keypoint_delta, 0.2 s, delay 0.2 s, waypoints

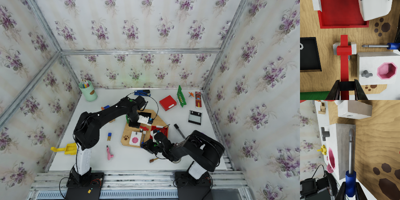R -45 843 311, -80 54 26, 54 84 -9, 13. L -79 789 430, 16 99 -3, -16 0 -99, 22. Camera 887, 0 77 64, 100 0 0

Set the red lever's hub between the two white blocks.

R501501499506510500492488502 L501506502502500519495500475
